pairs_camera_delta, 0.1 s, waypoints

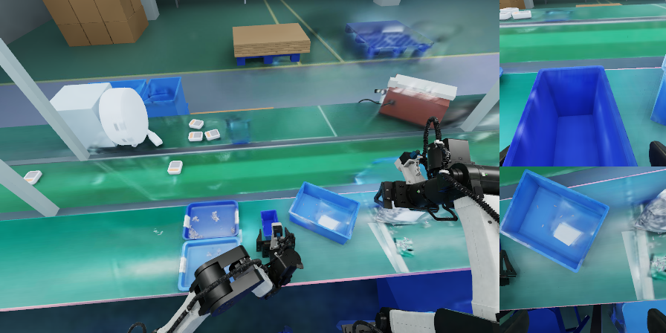R 397 94 632, -6 28 96, 99 10 4, 85. L 90 248 869, -5 -59 80, 100 -5 3, 92. Camera 850, -3 -68 -74

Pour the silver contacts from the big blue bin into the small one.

R: position x=-15 y=+16 z=+21 rotation rx=-6.6 ry=-1.5 rz=+25.8 grip=-10 | L: position x=+0 y=+1 z=+2 rotation rx=+0.3 ry=-0.5 rz=-0.3 grip=+1
